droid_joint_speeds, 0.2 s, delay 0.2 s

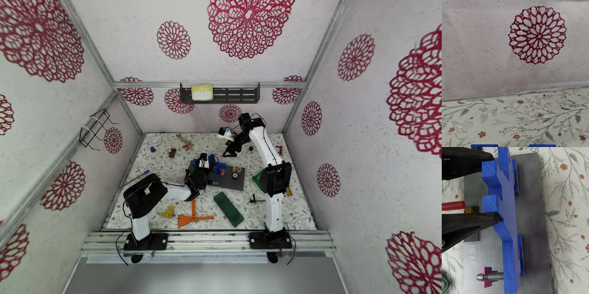R joints 14 120 126 -82 -38 -54, 403 -97 235, 5 62 -78, 96 -24 -13, 86. L joints -49 109 49 62 -40 0, 395 5 186, 98 -18 0, -18 -98 0, 50. Camera -118 -61 887, 64 -1 -77, -1 -100 0

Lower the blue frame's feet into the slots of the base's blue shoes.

[0.00, 0.00, 0.00, 0.00, 0.00, 0.00, 0.00, 0.00, 0.02, -0.01, 0.02, 0.00, 0.00, 0.91]
